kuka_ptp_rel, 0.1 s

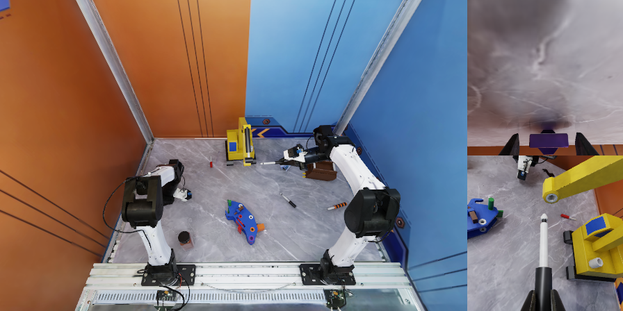R joints 2 102 94 -63 -57 -95, 372 -151 245, 16 84 -52, 91 8 40, 14. L joints 2 110 67 -49 -27 86, 314 397 21, -5 47 -88, -99 -10 1, 48. Camera -128 55 874, 65 0 -76, 0 -100 0

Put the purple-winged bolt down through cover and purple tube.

R: GRIP(0.0)
L: GRIP(43.9)
